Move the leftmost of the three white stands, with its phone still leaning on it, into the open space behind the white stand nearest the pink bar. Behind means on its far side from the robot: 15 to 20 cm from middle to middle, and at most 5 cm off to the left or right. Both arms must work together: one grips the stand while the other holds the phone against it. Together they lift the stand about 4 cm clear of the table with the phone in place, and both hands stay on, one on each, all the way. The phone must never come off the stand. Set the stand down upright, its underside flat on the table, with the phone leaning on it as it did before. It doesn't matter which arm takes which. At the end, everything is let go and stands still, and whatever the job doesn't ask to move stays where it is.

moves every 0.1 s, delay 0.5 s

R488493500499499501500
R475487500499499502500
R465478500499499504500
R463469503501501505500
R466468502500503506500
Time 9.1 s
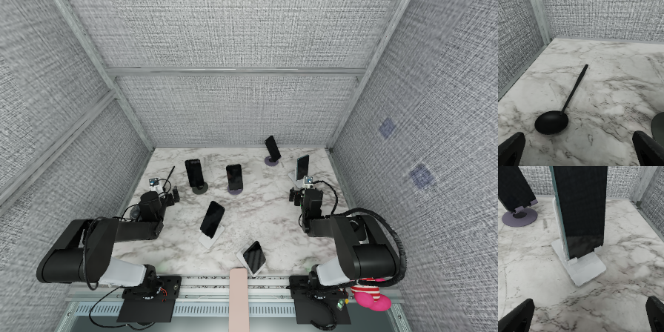C550 R569677367515540590599489488098 L400675363475536590597505525098

R481479500499505504500
R482483497497505505500
R479482495496505505500
R469475495497505506500
R476475497500504505500
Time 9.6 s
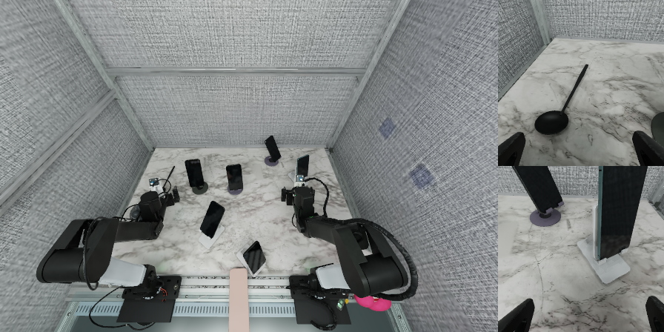C550 R555672366507543590600493495098 L400675363475536590597505525098

R479478495498506506500
R479481491496507506500
R471476490496506508500
R478478493498505507500
R481481490497507507495
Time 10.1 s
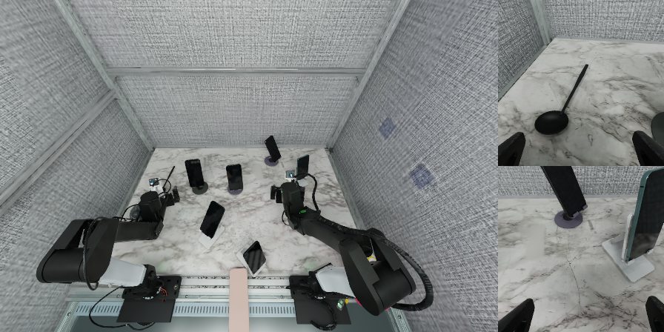C550 R541667364503548588600498498098 L400675363475536590597505525098

R479482487495507507495
R471478484495507508500
R467478482494507509500
R470484480492508509500
R472489479490508508500
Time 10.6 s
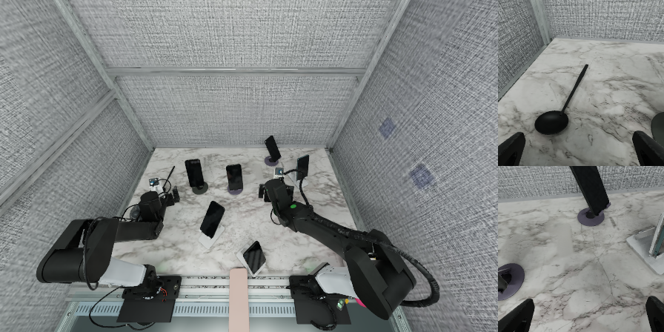C550 R531663361500553585600505497098 L400675363475536590597505525098

R485495484492508504500
R486493483492508504500
R483491481491508504500
R474486478490508505500
R482488483493507504500
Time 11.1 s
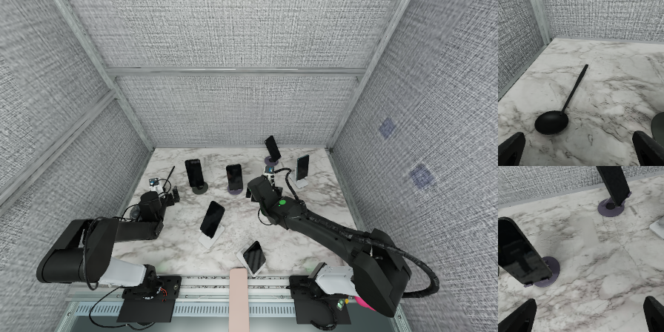C550 R514655354494560580598518494094 L400675363475536590597505525098

R485491480491507503500
R486493477489507502500
R476489473488506503500
R483492478490505503500
R486495475488506502500
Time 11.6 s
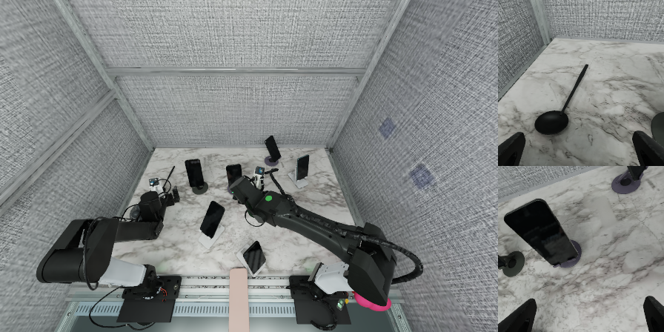C550 R501651347490568573596526489094 L400675363475536590597505525098

R485496473486506501500
R477492469485506502500
R484495474488504501500
R486501474487505500500
R484505474485505499500
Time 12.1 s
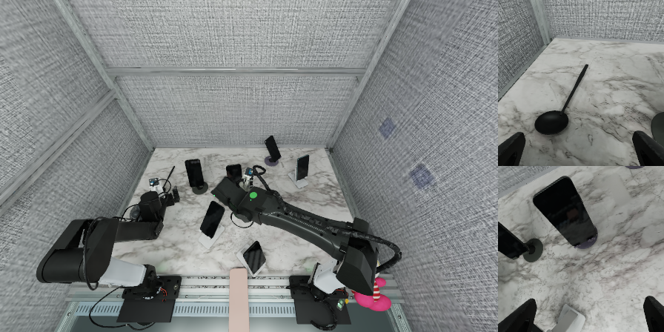C550 R493648339489575565594529482094 L400675363475536590597505525098

R473505472483505500500
R481506476487504499500
R483511478487504498500
R483515480486505497500
R478514482487504497500
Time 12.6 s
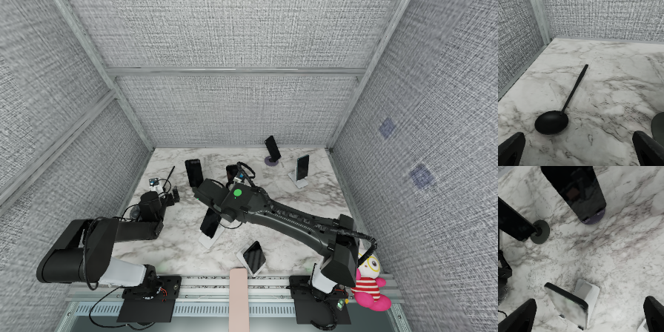C550 R483645331487583555591531474094 L400675363475536590597505525098

R479518483487503497500
R486518484488503496500
R490515487490503496500
R494510490493502496500
R498509489493502495500
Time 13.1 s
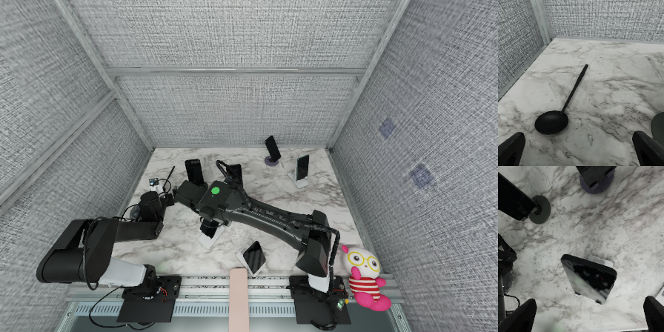C550 R469649324486590540589529465094 L400675363475536590597505525098

R500508488493501495500
R501508489494501495500
R502509488494501495500
R503508489495501495500
R503504495498501496500
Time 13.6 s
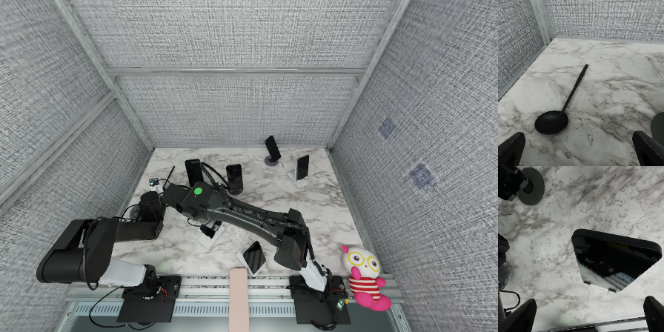C550 R462655321488594531588524460094 L400675363475536590597505525098

R504501500500500497500
R505499502501500497500
R505499502501500497500
R505499502501500497500
R505499501501500497500
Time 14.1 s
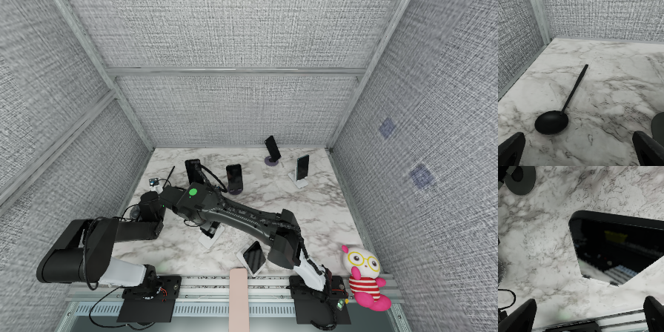C550 R460657319489596526588521458094 L400675363475536590597505525098

R505499501501500497500
R505499501501500497500
R505499502501500497500
R505499502501500497500
R505499501501500497500
R506501501501500496500
R506501501501500496500
R506501501501500496500
R506501501501500496500
R506501501501500496500
R506501502501500497500
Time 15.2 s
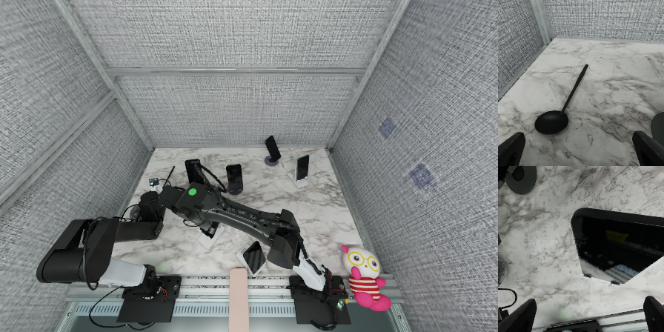C550 R460656319489596526588522458094 L400675363475536590597505525098

R505501501
R503500501
R503501501
R502501501
R502501501
R502500501
R502500501
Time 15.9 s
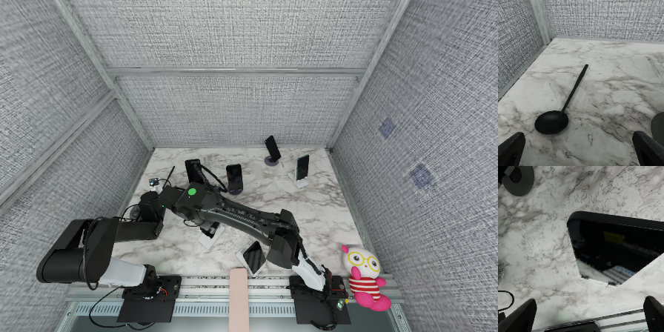C550 R461657319491596526589520458094 L400675363475536590597505525098

R502501501
R502500501
R502500501
R502500501
R505507503500501497500
R508513506499501495500
R510519507498502494500
R511524507497502492500
R513526509497503492500
R512524509497503493500
R511519507498502494500
R509515506498502495500
R507514505499502496500
R508515505498502495500
R508514505498502495500
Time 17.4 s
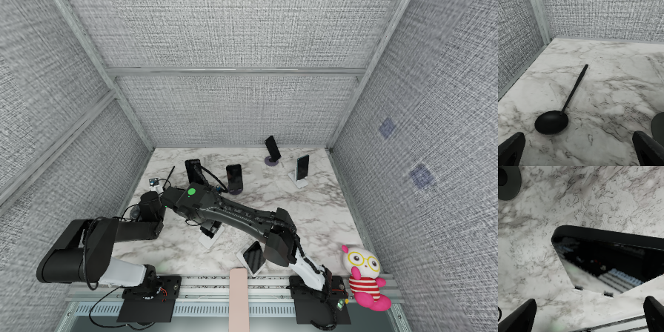C550 R463663321498597524589513456094 L400675363475536590597505525098

R508514506498502496500
R508512505499502496500
R507508504499501497500
R506507502
R505507502
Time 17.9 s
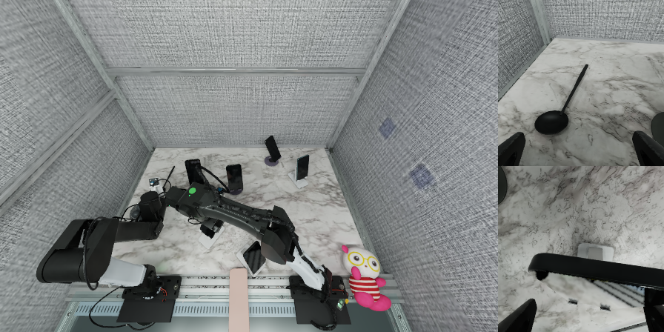C550 R464667323502597523588509454094 L400675363475536590597505525098

R505507502
R505507502
R505506501
R505505501
R505505502
R506505502
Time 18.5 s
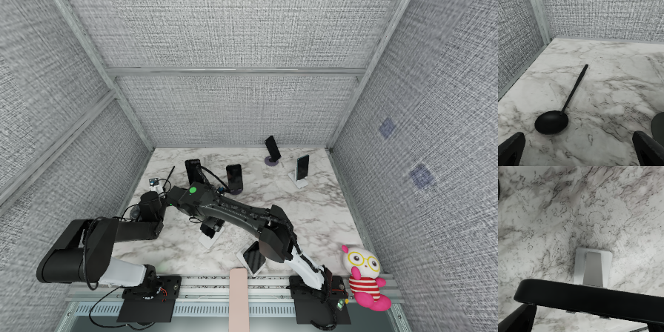C550 R465668324503597522588508453094 L400675363475536590597505525098

R505505502
R505505501
R505505501
R505505501
R505505501
R505505501
R505505501
R504503501
R502501501
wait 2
R501501500500500500463 L503489492502500501492
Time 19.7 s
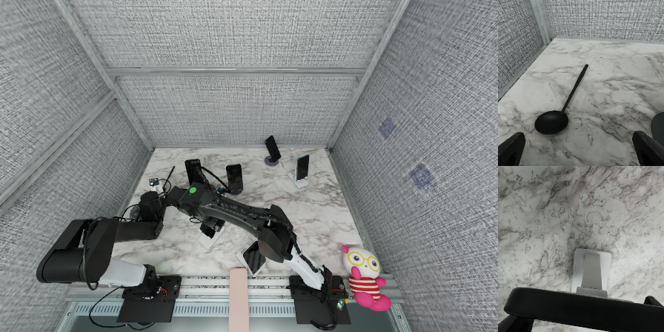C550 R466669324505597522588506453094 L400675363475536590597505525098

R501501500500500500463 L505477484503500502492
R500502500500500500480 L512473472503499501476
R499502501500499500487 L515474466502498500480
R498502501500498501487 L516487462499496500489
R495502503501497502487 L515507460493494498479
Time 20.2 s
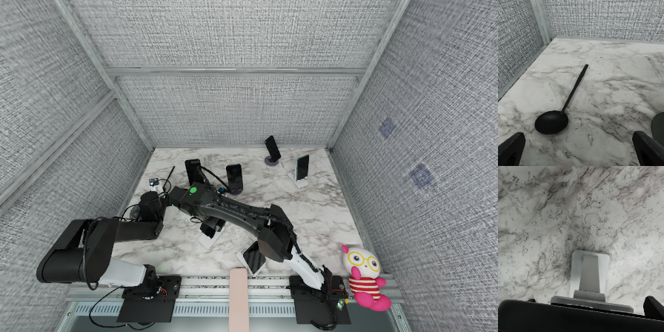C550 R466669324505597522588506453078 L400675363475536590597505525095

R492501504501495503490 L516521459489492497479
R490501505502494504490 L515529458486491497489
R490501505502495504490 L505526468488491498500
R490501504501493504490 L501526467489489501485
R489501504501491505490 L503527465489489503485
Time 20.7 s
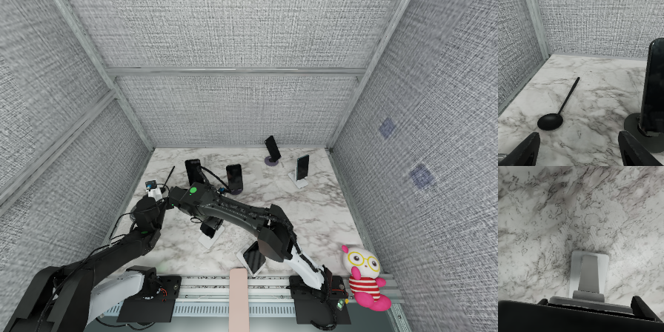C550 R466669324505597522588506453072 L409661352478527594597503522062

R489501503501490505490 L511527460489490505492
R489501503501492505490 L500520469492489504500
R489501503500490505490 L497510469498489508500
R488501502500488505490 L501499469504491511500
R487501502499486505490 L511493466507496513500
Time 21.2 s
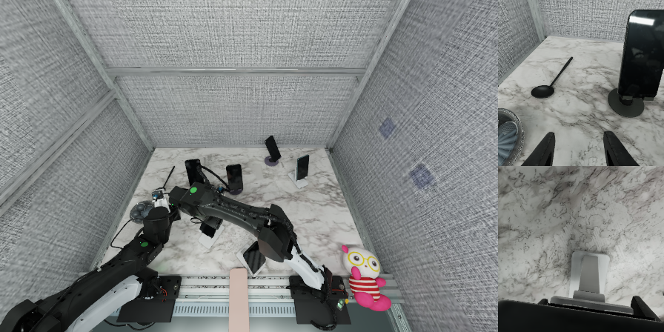C550 R466669325504597523591506460072 L419667341478538590597502523037

R487501501499484505490 L511485469511499511500
R486501500499482505490 L511479473514501510500
R486501499498484505490 L505479480514501508500
R486501498498483505490 L509478482514504505500
R486501497498481505490 L514478481514508504500
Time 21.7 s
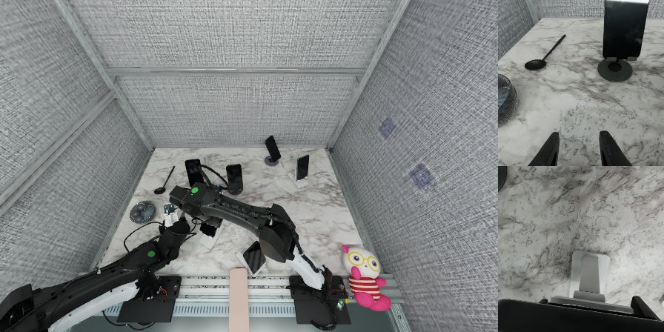C550 R465669325501597523595506471072 L429673328478541588598508520037

R486501496498484506490 L513481484512508504500
R487502495497485505490 L515483483510509502500
R488502494497486505490 L517485481508511501500
R488502493497488504490 L517486483507511501500
R490502493497490504490 L517489481505511501500
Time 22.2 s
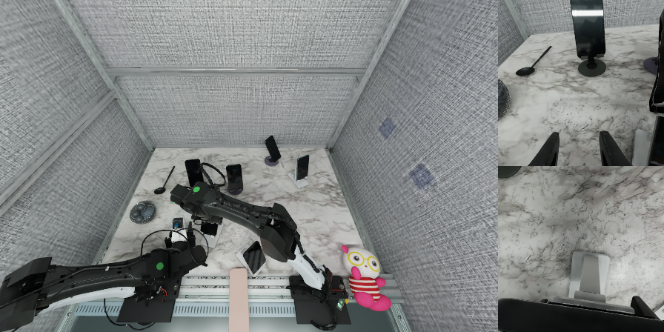C550 R464669326498597524599506487072 L438670319486532594599512510037

R492502493497492503490 L518493479502512501500
R493502493496493503490 L518494479502512502500
R496503493496496502490 L516500478499511501517
R499502493497498501490 L516506475495511500517
R501502494497499501490 L515509476494510501509
